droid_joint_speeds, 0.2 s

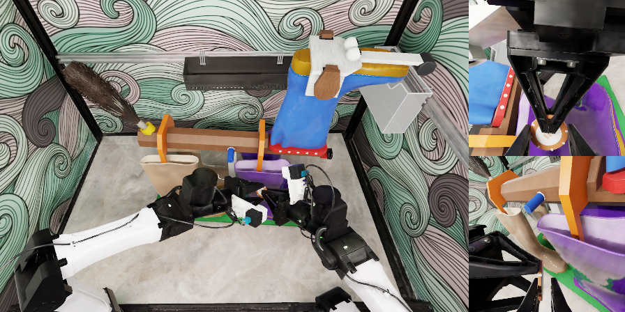R joints 23 44 41 -14 -20 18, 252 -135 280, 70 66 -27, 55 -74 -39, 13. L joints -56 87 66 5 12 67, 252 -113 282, 37 -89 -28, -51 5 -86, 38. Camera -127 -56 888, 64 1 -77, 0 -100 -1

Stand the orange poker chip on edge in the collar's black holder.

[0.00, 0.00, -0.01, 0.01, 0.00, 0.00, 0.87, 0.00, 0.00, 0.00, 0.00, 0.00, 0.00, 0.62]
